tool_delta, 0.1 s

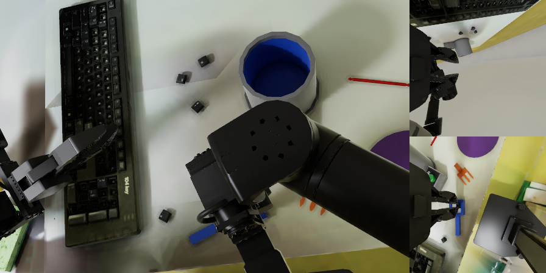R -113 818 131, -2 100 5, -91 0 -42, 8. L -312 699 244, 87 -26 43, -9 -92 -37, 32. Camera 849, -21 93 30, 98 22 0

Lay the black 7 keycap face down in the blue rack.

R500500500500500500495 L500500500500500500501
